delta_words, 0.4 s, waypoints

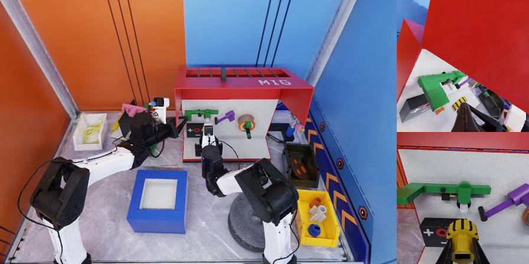R 40 705 594, -2 5 100, 100 -4 2, 24. L -46 623 595, 74 10 66, 58 -58 -57, 0. Camera 873, 0 76 65, 100 0 0

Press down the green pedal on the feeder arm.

R right 2 up 8 away 3 tipaway 3 cw 1 tipleft 3 close 11 L left 1 down 2 away 1 tipnear 1
